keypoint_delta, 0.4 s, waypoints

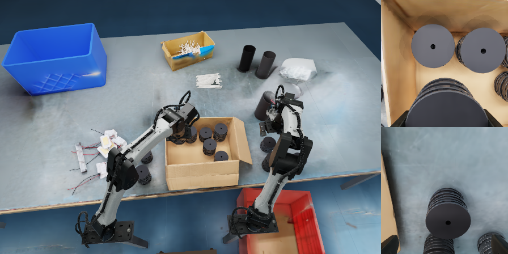R 399 880 533, 1 100 8, 100 -2 6, 94. L -57 843 502, -1 94 33, 100 -1 8, 67. Camera 996, 0 84 55, 100 0 0

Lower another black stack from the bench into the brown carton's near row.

R508531498491497475500503473 L506512498453500500535496506
